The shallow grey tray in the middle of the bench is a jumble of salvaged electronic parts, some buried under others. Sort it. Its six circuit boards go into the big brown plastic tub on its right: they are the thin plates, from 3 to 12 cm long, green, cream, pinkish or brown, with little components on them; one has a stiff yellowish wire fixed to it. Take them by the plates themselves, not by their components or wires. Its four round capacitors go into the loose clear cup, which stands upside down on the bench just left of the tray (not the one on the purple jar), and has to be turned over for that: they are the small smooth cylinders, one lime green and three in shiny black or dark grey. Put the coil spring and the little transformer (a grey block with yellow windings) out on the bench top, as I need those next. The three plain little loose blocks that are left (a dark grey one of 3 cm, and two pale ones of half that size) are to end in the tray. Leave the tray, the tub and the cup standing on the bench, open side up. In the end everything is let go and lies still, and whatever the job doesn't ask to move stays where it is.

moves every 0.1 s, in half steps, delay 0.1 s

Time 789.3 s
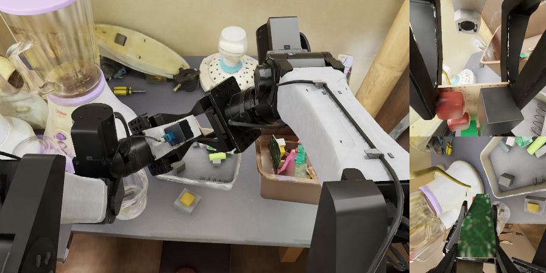C552 R495621349432567529545570444042 L495630357575521563539563433039

R504498504 L502496502
R502498504 L502496502
R502498502 L502496502
R502498502 L502496502
R504498502 L502496500
R502498502 L502496500
L502494500
L502494500
L502496500
L500496500
L500496500
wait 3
L500498500500500500520
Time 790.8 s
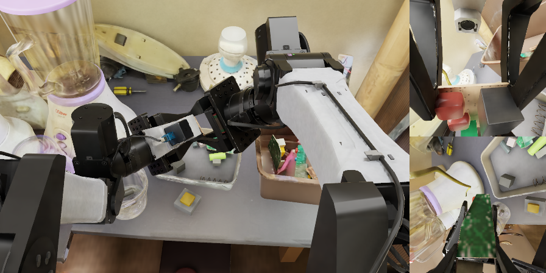C552 R494621349432567530545570445042 L495630358575521563540563433039

L502498500500500500520
R496496498 L502498500502500500513
R493496491495496506500
R493496489495496506500
R493496489495496506500
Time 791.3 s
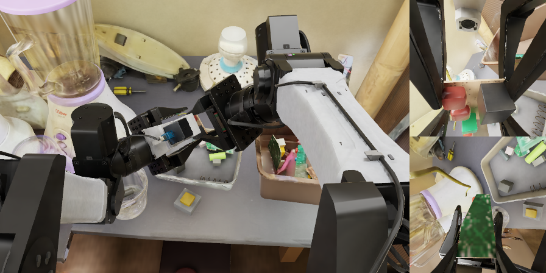C552 R496622351435569533546570445042 L495630358575520563541562433058

R493496489495496506500 L492498495
R495496492496496504500 L487498491
R496498496 L472494475
L459494460
R525484508501500492500 L454484452492500501500
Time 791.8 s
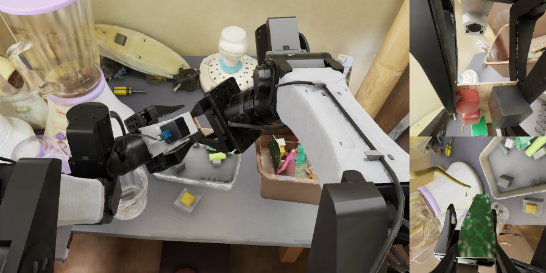C552 R495621349433568530546570445042 L493628357574519565541564435058

R557476515502500480500 L458472452486496501500
R567474518502500476500 L472476457482498498500
R577490513501498468500 L472496457472492498500
R582510501498496460500 L465516459464486495500
R582516499496496459500 L463520463462484495500
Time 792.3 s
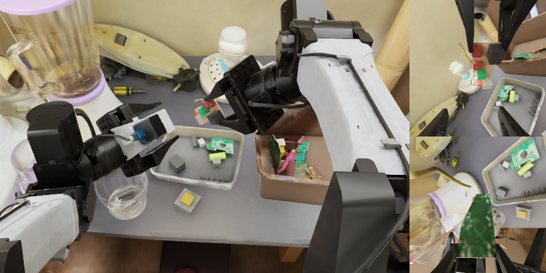C552 R505614353439572533552568448042 L485619350570520568545562436059

R590522502496496455500 L457520462462480495500
R594528502496496453500 L455526464459476492500
R590532502498496456500 L455524466461476493500
R592538502498496454500 L455520466461476493500
R594542504498496454500 L453518464459474492500
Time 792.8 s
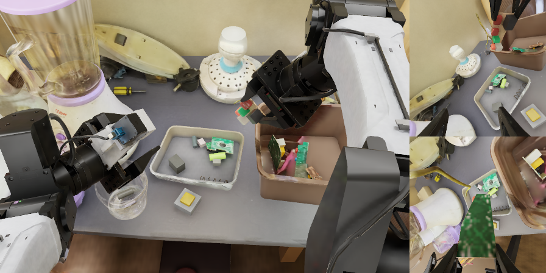C552 R521617354456584533566555449042 L477619344562530573555551433059

R590540508500496456500 L457518464461476493500
R592546508500496454500 L457518460461476493500
R591550510502496452500 L455522458459476490500
R585554509502496454500 L457520458461476491500
R586566507500498452500 L460518456462476493500
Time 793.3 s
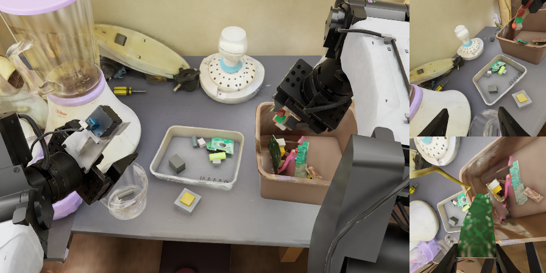C552 R536622355476591533579538452042 L467618339551541576567537436059

R587570510500498452500 L460516454462478493500
R583566511502500454500 L462514456464480493500
R581568513504500452500 L462514454464478493500
R579574515504500450500 L464518451462478493500
R573572514504500452500 L466518453464480493500
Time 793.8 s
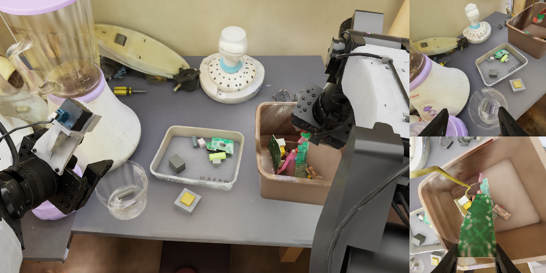C552 R548634354497594533587519454042 L458617333540552575578523442059

R567572516506500458500 L460516448462478493500
R561574517507502462500 L455518444457474490500
R549564516506502472500 L449516439453472490500
R537548515506504480500 L455514440455474488500
R529526517505504484500 L472514447463482489500
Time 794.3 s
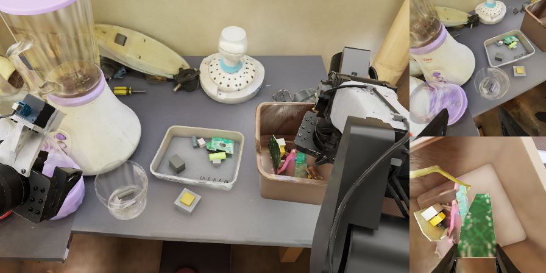C552 R556648355512593534590505456042 L447616326527566570589511455059

R523516512505504488500 L482514450471488489500
R520516504501504490500 L488512455477494492500
R516518497499506492500 L487508461481496492500
R514518495497506492500 L491506467485498493500
R512518495497506492500 L494508471487500493500
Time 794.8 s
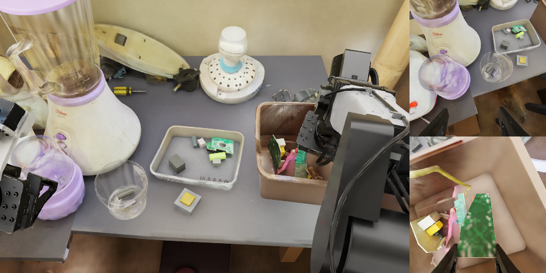C552 R558649357514592538590504457042 L440616320522573564593504463059

R513520493497506492500 L496506474489500493500
R510516495497504494500 L498504476489502493500
R506508497 L498504478491502493500
R504500502 L500504480491502493500
L504506482491502493500
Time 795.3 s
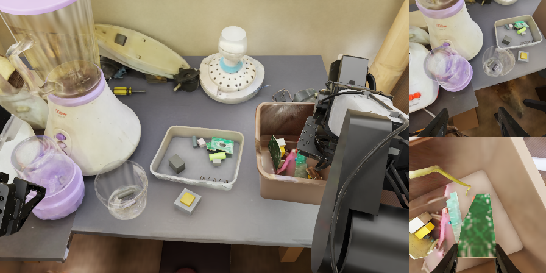C552 R560651356518592535590500455042 L437616317521576562594502465059

L509504485493502493500
R500500500500502502514 L509504487495502493500
R498502500500502502514 L509504489495502493500
R498500500500500502510 L509504489495502493500
L511504491495502493500
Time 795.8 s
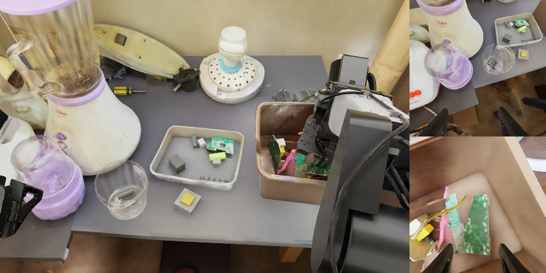C552 R560651356519592536589500455055 L437616316521576561594502465059

L509504493495502493500
L507504495
L504502496
hold
hold
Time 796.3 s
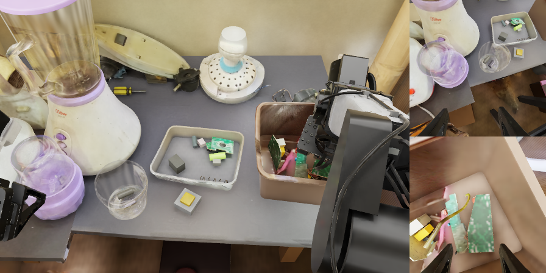C552 R560651356519592536589500455056 L438616315524577559593498464059

hold
hold
R498480500
R498460500
R480434504498498502500
R461414511498494502500
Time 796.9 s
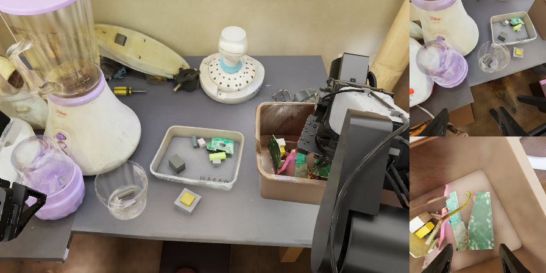C552 R560650356518592534589500455056 L438616315525577558593498464059

R437418511494490503500
R419430505490488503500
R418446497486488505500
R420460495482490504500
R422472495480490504500
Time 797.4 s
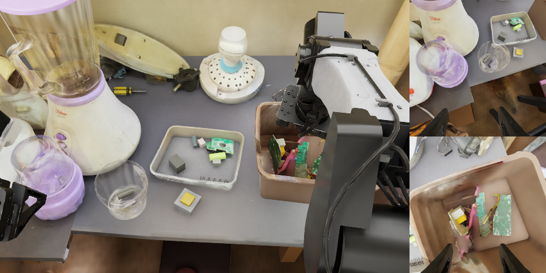C552 R546636361512593534593501464056 L438616315525577558593498464059

R422480497478490502500
R418490497478490502507
R418494499480490502507
R420500499482492502500
R424514501482492502500
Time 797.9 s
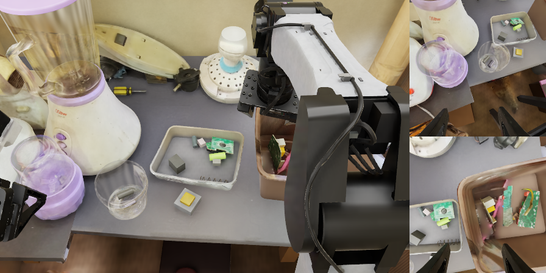C552 R529633364506597525596500473062 L438616315525577559593498464059

R425526504482490502500
R433532506484490505500
R443548507484490505505
R451556508484490505505
R459560508486490505500
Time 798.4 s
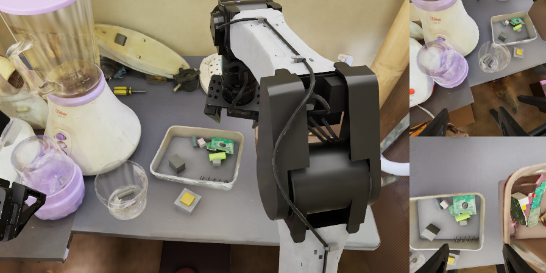C552 R515640366503599514598500482066 L438616315524577559593498464059

R469542507492492503500
R477534508498492504500
R485526511500494504500
R487534507500494502500
R490540501496494502500
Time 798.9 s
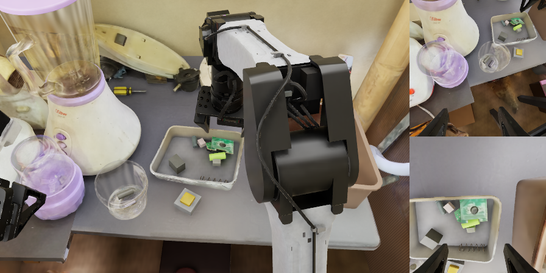C552 R511649368500600510599501485067 L438616315524577559593498464059

R492538497496494500500
R492532497496494500500
R492528495496494500500
R492528495496494500500
R493530493494494499500
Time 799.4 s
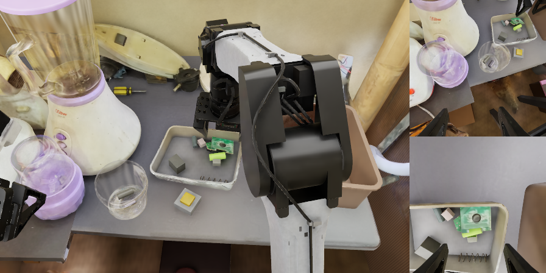C552 R510654369500600509599502486067 L438616315524577559593498464059

R493528493494496499500
R493522491496496500500
R495516492
R495510490
R495508492
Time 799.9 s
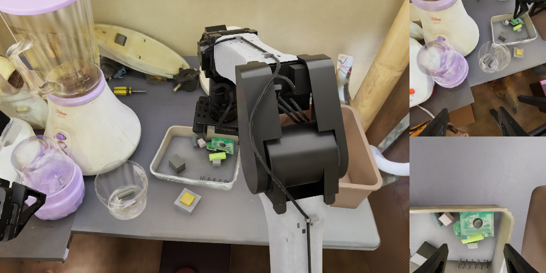C552 R510657369499600508599502487067 L438616315524577559593498464059

R495506490
R495506490
R497506490
R499502494
hold
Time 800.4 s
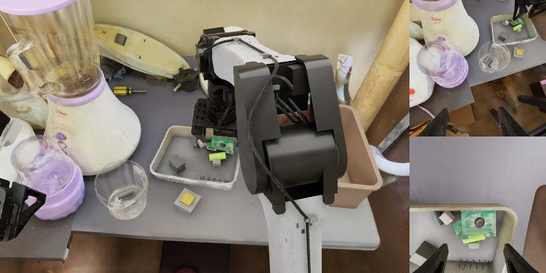C552 R509658368499600507599502488067 L438616315524577559593498464059

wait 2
R498512500
R496522502
R496536504
R497542506
R499540508
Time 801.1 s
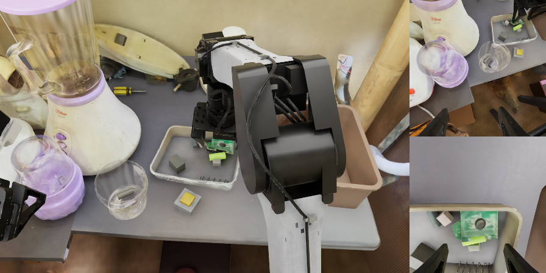C552 R509660368499600507599501489067 L438616315524577559593498464059

R499534508
R499522510
R499514508
R499510506
R500510504
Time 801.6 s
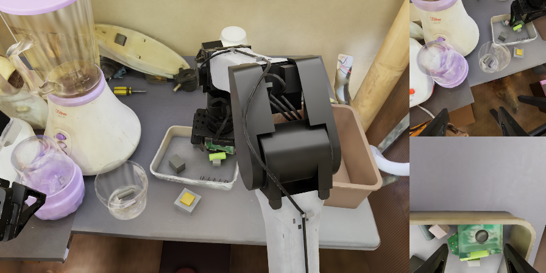C552 R508665368499600507599501489067 L438616315524577559593498464059

R500510502498500500495
R500510500498500500495
R500506500498500500494
R500498502500500500494
R500496502500500500494
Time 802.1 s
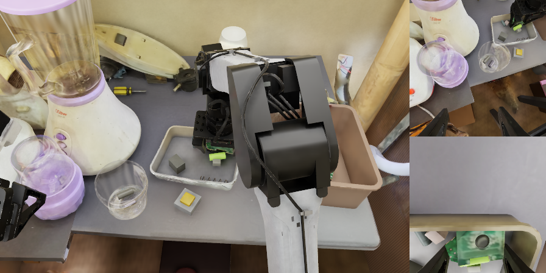C552 R508666368499600506599501489060 L438616315524577559593498464059

R500496502500500500494
R500496502502500500494
R500496504502500500494
R500496504502500500494
R500496502500500500494
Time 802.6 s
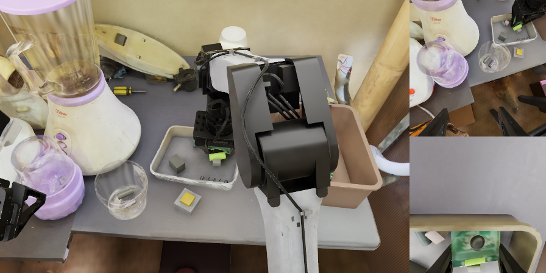C552 R508666368499600506599501489049 L438616315524577559593498464059

R500496502500500500494
R500496502502500500495
R500496504502500500495
R500486504502500500507
R498474502
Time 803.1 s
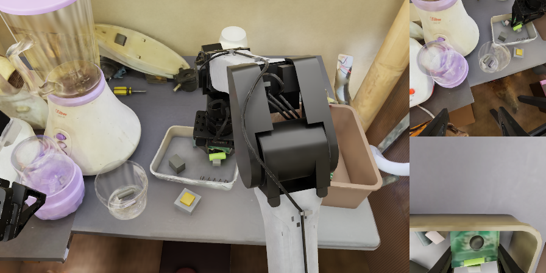C552 R508666368499600506599501489047 L438616315524577559593498464059

R494446499
R492420495
R493430493
R497444492
R499462490
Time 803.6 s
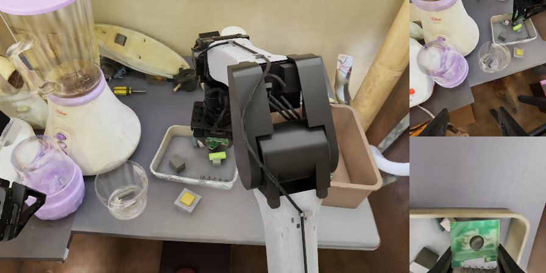C552 R507660369499600506599501489047 L438616315524577559593498464059

R501474492
R500474496
R500474498
R500476500
R500480502
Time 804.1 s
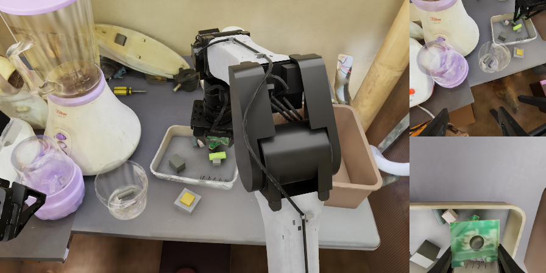C552 R507658368499600505599501489047 L438616315524577559593498464059

R500490502
hold
hold
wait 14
R504464498
R508426497498500500500
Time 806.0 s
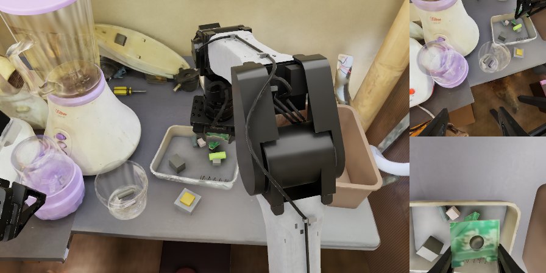C552 R507655368499600507599502489047 L438616315524577559593498464059

R523396492496500500500
R538386479492500499500
R560408459488500499500
R581428447486500499500
R577448447488500499500
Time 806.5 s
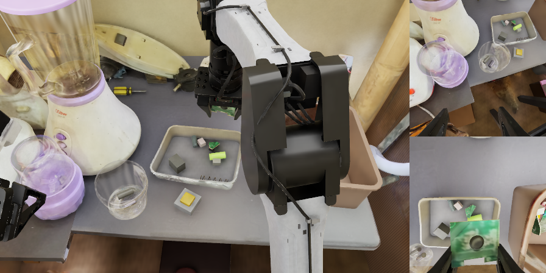C552 R511638370499600508599502488047 L438616315524577559593498464059

R574472452490496501500
R572494456492494501500
R578512455492494501500
R560514461494494501500
R559520471496494504500
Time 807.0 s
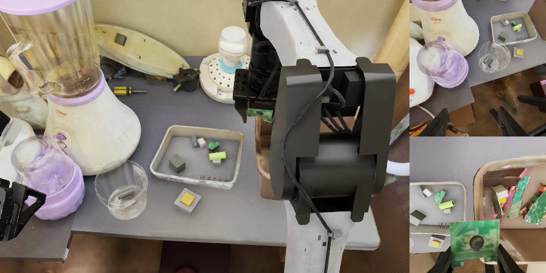C552 R527635362501600501599500486047 L438616315524577559593498464059

R558526475500494504500
R565536472500494504500
R550528474
R550534480502496502500
R546540484504494502500
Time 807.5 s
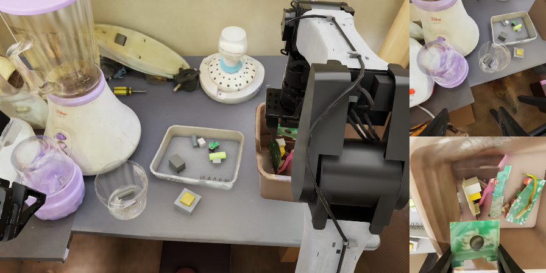C552 R540642357500600498599499486047 L438616315524577559593498464059

R546548482502494502500
R537538485502494502500
R533534491
R523534492
R519534490
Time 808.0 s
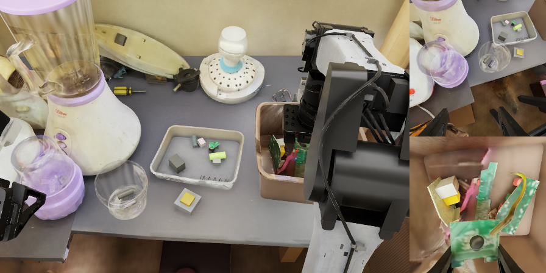C552 R548650355500600498599499487047 L438616315524577559593498464059

R515532489
R515528491
R509522489
R507522489
R505526488
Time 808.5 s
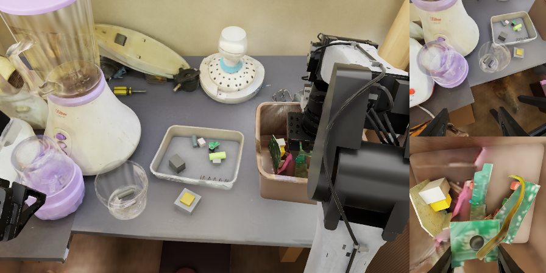C552 R551654355501600500599499488047 L438616315524577559593498464059

R505530486
R505530484496500504500
R503528484494500503500
R501524486494500503500
R501524486494500503500
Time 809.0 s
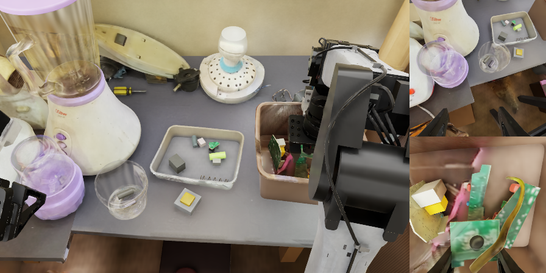C552 R551655355501600501599499489047 L438616315524577559593498464059

R499524484494500503500
R499524484493500505514
R500524482492500505514
R500522482492500505509
R499520484494500503500
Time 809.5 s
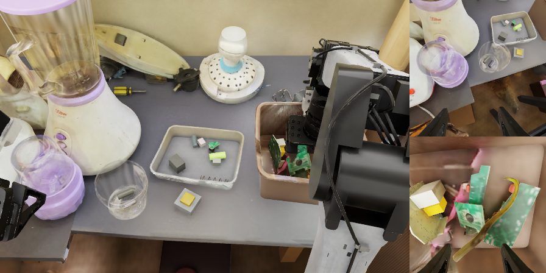C552 R552656355501600501599499488060 L438616315524577559593498464059

R497514488
R496504496
hold
R500498504
R500498504
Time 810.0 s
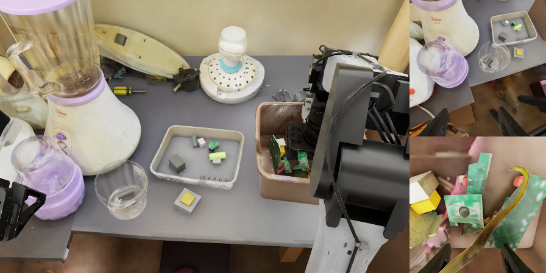C552 R552658352500600498599500489060 L438616315524577559593498464059

R500498504
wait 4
R500476502
R500452502
R485422507500502502500
R473400512502504504500
R449406514499508506496
R427420512497510506500
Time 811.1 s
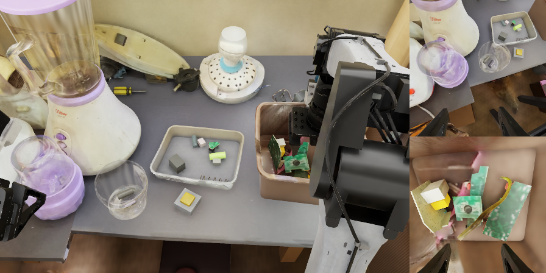C552 R551649356499600500599501488060 L438616315524577559593498464059

R413434510495512508500
R434456502495512508500
R437470505495514508495
R433484510493516507495
R422482521493516505494
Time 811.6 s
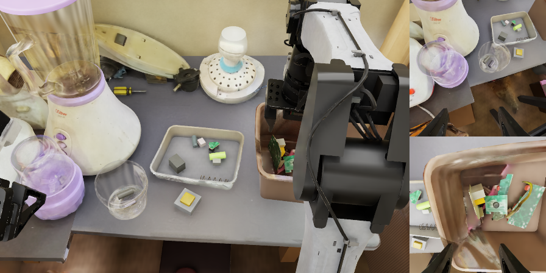C552 R538639361496600502599505484054 L438616315524577559593498464059

R430486518495512506500
R430496516495514506494
R430506516495516506494
R422510525497518506494
R436510520498514504500
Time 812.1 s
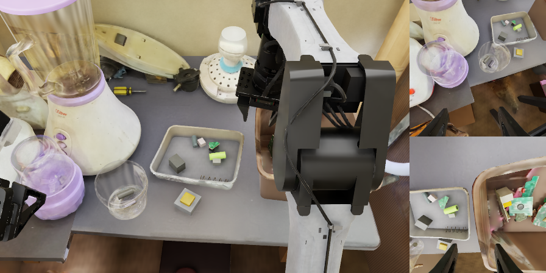C552 R524638366492600501597508479044 L438616315524577559593498464059

R438522521500514504494
R444536523502516504494
R441546529501516506494
R450542524502512504500
R460546517502510504500
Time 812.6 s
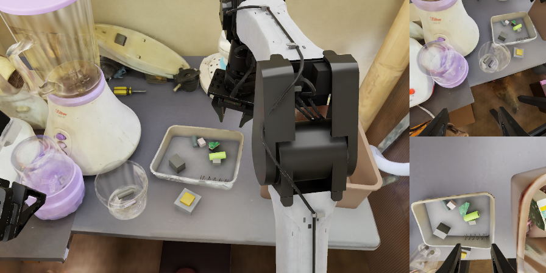C552 R512643370490599501596510473035 L438616315524577559593498464059

R475546512502508502500
R481546508500508502500
R483544507500506502500
R483540507
R484534503
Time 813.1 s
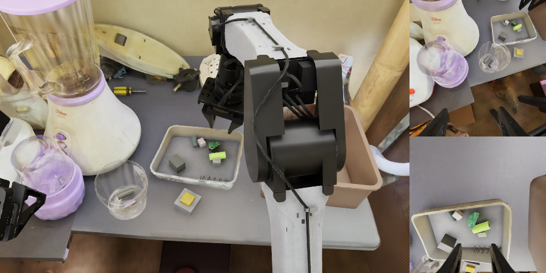C552 R508651372488599502594512469035 L438616315524577559593498464059

R486528503
R486528501
R486528501500504500500
R488530499
R490526497
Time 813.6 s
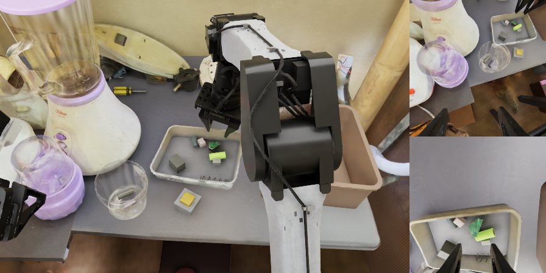C552 R507655372487599503594513469035 L438616315524577559593498464059

R490518497
R492514497
R492512495
R492512495
R493512493
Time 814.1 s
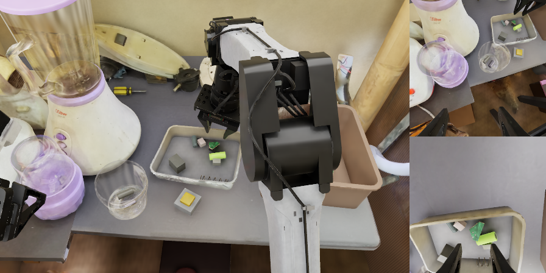C552 R506656373487599504594513468035 L438616315524577559593498464059

R495512493
R498508496
hold
hold
hold
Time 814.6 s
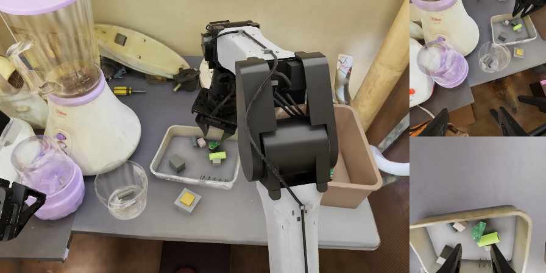C552 R505658372487599502594513467035 L438616315524577559593498464059

hold
R500510500
R500522500502502504500
R498534500
R496540504
R493530509
R495524512
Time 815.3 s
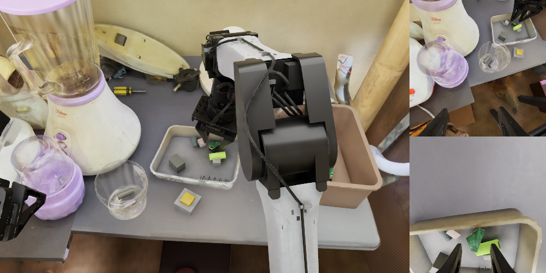C552 R505663371487599502593513467035 L438616315524577559593498464059

R495514508
R495508506
R496504504
R498504502
R498504500500498500495
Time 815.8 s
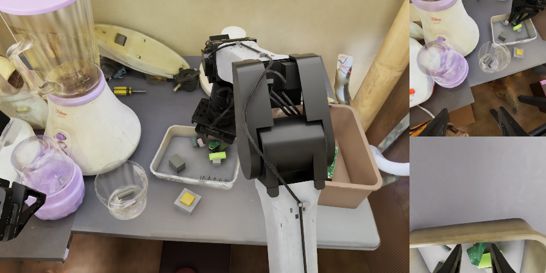C552 R505665372486599503593514467035 L438616315524577559593498464059

R498504498500498500495
R498504498498498500494
R498504496498500500494
R500504496498500500494
R500504498498500500494
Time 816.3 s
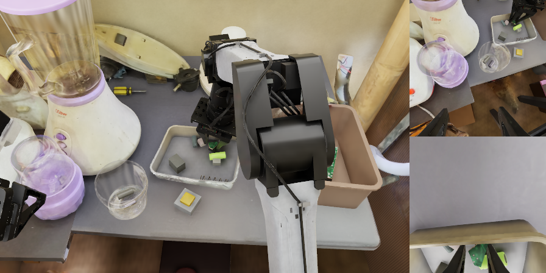C552 R504665373485599504593515467025 L438616315524577559593498464059

R502504498498500498494
R504504496498500498494
R504504496498500498494
R504504496498500498494
R504504496498500498495
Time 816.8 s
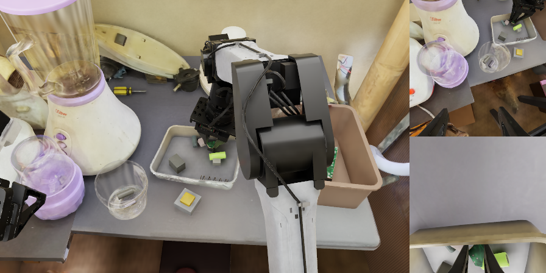C552 R504665373484599504593516467019 L438616315524577559593498464059

R504504496498500498495
R504492496498500498507
R504482496
R504454496
R504424498
R499428506
